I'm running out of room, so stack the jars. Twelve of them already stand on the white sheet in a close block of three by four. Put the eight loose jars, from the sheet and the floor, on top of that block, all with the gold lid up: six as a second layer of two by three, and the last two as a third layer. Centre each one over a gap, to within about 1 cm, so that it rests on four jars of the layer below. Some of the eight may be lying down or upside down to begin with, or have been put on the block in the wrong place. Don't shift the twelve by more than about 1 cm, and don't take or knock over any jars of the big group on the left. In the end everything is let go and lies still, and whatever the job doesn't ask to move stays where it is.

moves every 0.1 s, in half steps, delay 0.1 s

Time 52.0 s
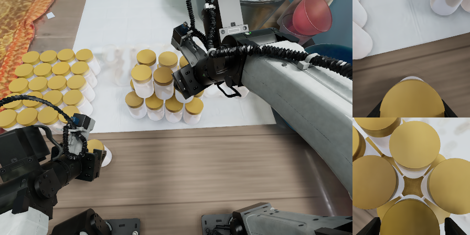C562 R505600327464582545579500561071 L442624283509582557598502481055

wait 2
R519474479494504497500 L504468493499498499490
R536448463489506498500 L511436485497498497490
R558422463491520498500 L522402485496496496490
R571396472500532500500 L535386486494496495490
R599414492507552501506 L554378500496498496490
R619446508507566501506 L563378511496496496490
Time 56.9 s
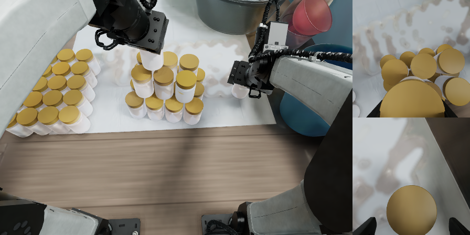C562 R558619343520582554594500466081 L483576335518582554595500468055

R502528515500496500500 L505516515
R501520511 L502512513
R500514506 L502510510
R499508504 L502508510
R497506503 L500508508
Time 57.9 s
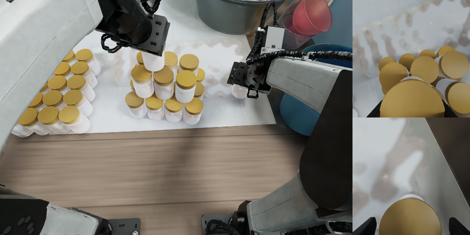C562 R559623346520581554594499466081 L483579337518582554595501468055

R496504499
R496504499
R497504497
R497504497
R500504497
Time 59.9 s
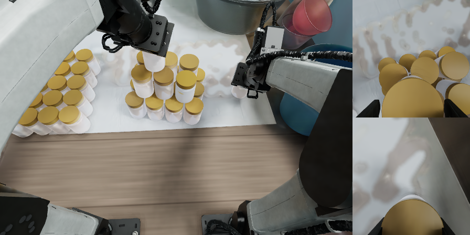C562 R559623346519582555595500468053 L483579337518582555595501468072

R500502497500500500490
R500502497500500500490
hold
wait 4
R487474485494498500490 L484476472493498502500
R473446476492494500490 L469450448489496503500
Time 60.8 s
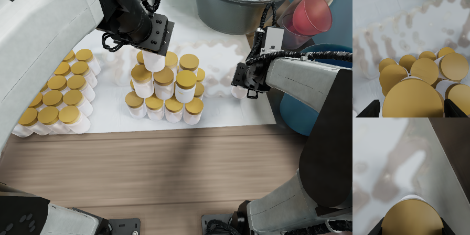C562 R559623346519581555595500468053 L483578337518582555595501468072

R459410465486482501490 L456438433490488505500
R444376460486470501490 L444442425492482503500
R429336465493452502490 L414466417500472500512
R419314467499438501490 L391470415513464498512
R409322464499428501490 L389492411514468496506
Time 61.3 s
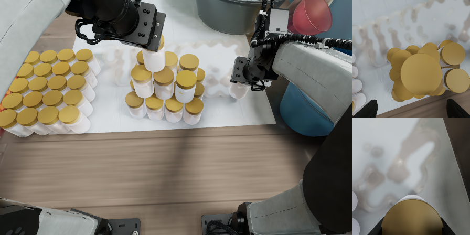C562 R552611341511587548598499480053 L476570328513584553597501475080

R399342457494422503490 L408508422515474495500
R391358447494416503490 L431518448511482497500
R387360441496414504490 L444522463510486498500
R382370439500414506490 L461512484510490498500
R377382440505414507490 L473506491510494498500
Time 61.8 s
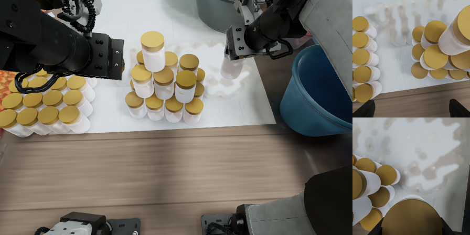C562 R535583338488587548597500524053 L458574314504583556600501492083

R368410443505414507490 L486496498511498499500
R366430446505414507490 L494494500510500498500
R372462463507426507490 L499494499510502498500
R381482476512436508490 L500492497508502500500
R415504493510460507490 L498494496508502500500
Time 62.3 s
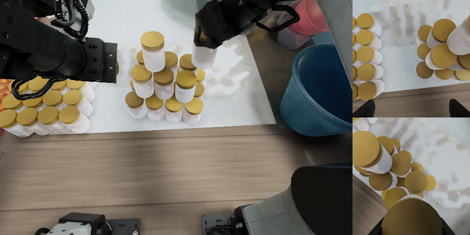C562 R512570332464584540575501566053 L456575314502582557600502494083

R444518508509478505490 L498494496508502500500
R467516519509490502490 L500494497507500498500
R477504522510492504490 L500494500
R480488519512494505490 L501498501
R484482515512494505490
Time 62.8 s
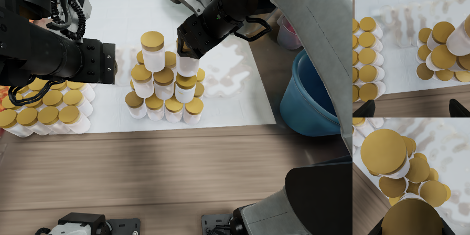C562 R504576331460585534567502574053 L455574313502580560600502494083

R486482509510494504490
R485482508510494504490
R486484506510494504490
R486482506510494504490
R488484505507494504490
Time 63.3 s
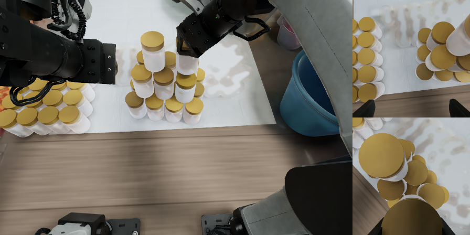C562 R504575332459584536567501574053 L456574313503580560600501494083

R489484501506496503490
R492486500504496504490
R494486500
R497488500
R500490500
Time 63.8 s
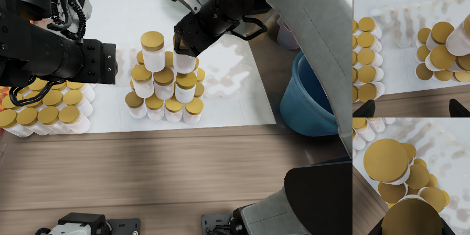C562 R502575333457583536566501576053 L456574313503580560600501494083

R501490501
R503490500
R503492500
R503492500
R503492500
R503492500
R503494500
hold
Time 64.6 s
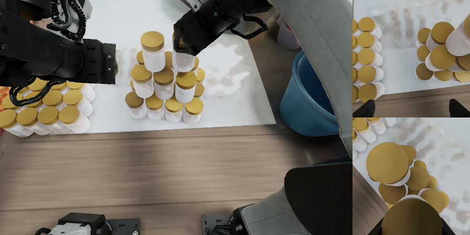C562 R502574333457582537565500576053 L456574313503580560600501494083

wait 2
R495504506
R488510513503502500490
R485518516
R483526519
R482536514
R486542509494502497490
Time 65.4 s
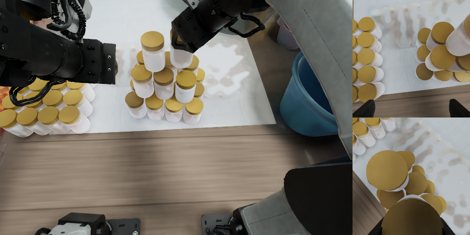C562 R500573335455580540564498576053 L456574313503580560600501494083

R490542508493504496490
R493540507493504496490
R495540506491506498490
R496540504490506496490
R499538504490506496490
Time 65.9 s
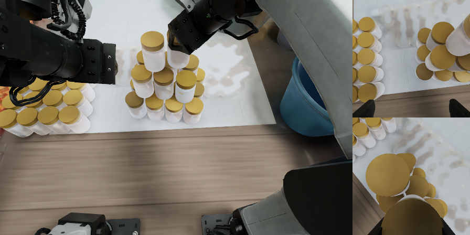C562 R499574335455580540564497577053 L456574313503580560600501494083

R499536504491506495490
R499536504491506495490
R499536504490506496490
R500534503493504496490
R502526504494504497490
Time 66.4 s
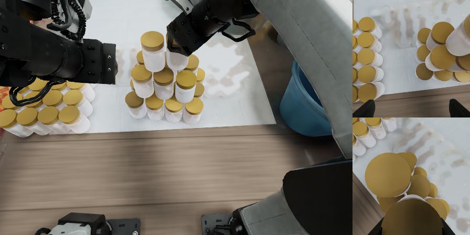C562 R498576335455580539564498577053 L456574313503580560600501494083

R502520504
R500508506
hold
hold
hold
